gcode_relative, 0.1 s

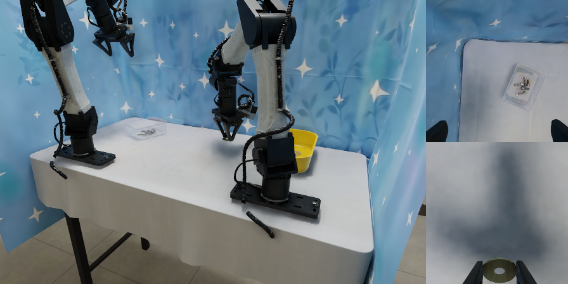R 257 -88 52, 10 -2 -100, -56 -83 -4, 31. L 269 349 307, 45 1 -89, 2 -100 0, 94. Camera -552 -388 370, 85 38 -37, 40 -91 0

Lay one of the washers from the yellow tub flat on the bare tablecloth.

T1 G91 G1 X0.8 Y1.6 Z-6.1 A0.0 B0.2 C0.1 S26.4
